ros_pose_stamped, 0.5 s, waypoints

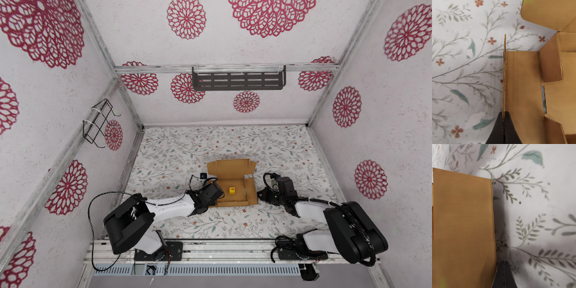R 248 -158 18, 45 58 -68, -4 -75 -66, 0. L 242 109 42, 60 -2 -80, 0 -100 2, 2. Camera -126 41 891, 63 1 -78, -1 -100 -2
right_pose: {position: {x: 0.2479, y: -0.1576, z: 0.0181}, orientation: {x: -0.911, y: 0.101, z: -0.211, w: 0.339}}
right_gripper: {position: 0.0000}
left_pose: {position: {x: 0.2419, y: 0.1085, z: 0.0421}, orientation: {x: 0.949, y: 0.002, z: 0.315, w: 0.010}}
left_gripper: {position: 0.0022}

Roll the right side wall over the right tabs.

right_pose: {position: {x: 0.2475, y: -0.1492, z: 0.0327}, orientation: {x: -0.908, y: 0.086, z: -0.223, w: 0.343}}
left_pose: {position: {x: 0.2419, y: 0.1086, z: 0.0422}, orientation: {x: 0.949, y: 0.002, z: 0.315, w: 0.010}}
left_gripper: {position: 0.0000}
